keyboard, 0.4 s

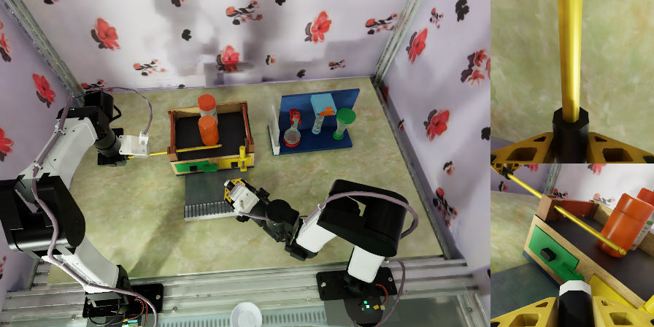R -49 718 364, -70 6 71, 64 -40 66, 19. L -379 719 465, -11 97 23, 13 24 -96, 18. Camera 841, -2 85 52, 100 2 0

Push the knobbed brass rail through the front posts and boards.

R> x12 L> d12 f1 w2 x18
